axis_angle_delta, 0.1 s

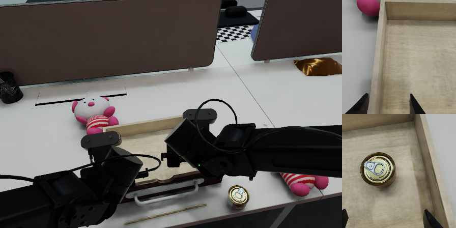R 321 -78 108, 69 -2 -73, -8 -100 -5, 70. L 292 132 111, 76 4 -65, 5 -100 0, 37. Camera -38 35 598, 72 -11 -69, -15 -99 0

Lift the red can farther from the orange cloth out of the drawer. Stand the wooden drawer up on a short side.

right position: 0.8 0.8 0.7; rotation: -0.33 -0.74 -0.59 4.1; gripper: 7.1
left position: 0.3 0.8 0.0; rotation: -0.06 -0.98 0.21 1.1; gripper: 3.7
